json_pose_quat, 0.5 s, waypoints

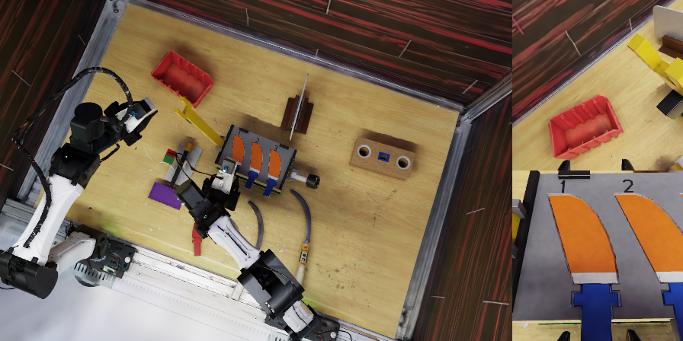R 308 16 83, 77 -6 -63, -7 -100 1, 34. L 366 240 296, 81 -36 -46, -53 -78 -33, 31. Camera 69 -144 1469, 20 7 -98, 33 -94 0
{"right": {"position": [0.308, 0.016, 0.083], "rotation": [0.017, 0.904, -0.030, 0.427], "gripper": 0.034}, "left": {"position": [0.366, 0.240, 0.296], "rotation": [0.011, 0.786, -0.332, 0.522], "gripper": 0.031}}

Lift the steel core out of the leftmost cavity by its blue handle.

{"right": {"position": [0.306, 0.018, 0.081], "rotation": [0.014, 0.905, -0.023, 0.424], "gripper": 0.031}, "left": {"rotation": [0.010, 0.789, -0.328, 0.520], "gripper": 0.032}}
